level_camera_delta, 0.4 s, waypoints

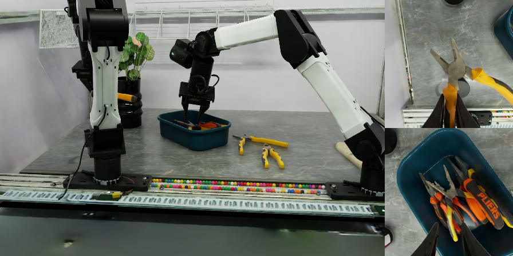R 2 299 1169, -16 91 39, 99 16 2, 35. L -269 226 1117, 1 97 24, 100 1 -10, 18. Camera 394, 0 28 96, 100 0 0

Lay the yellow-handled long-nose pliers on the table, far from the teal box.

R494539513502510500499 L500500500500500500482
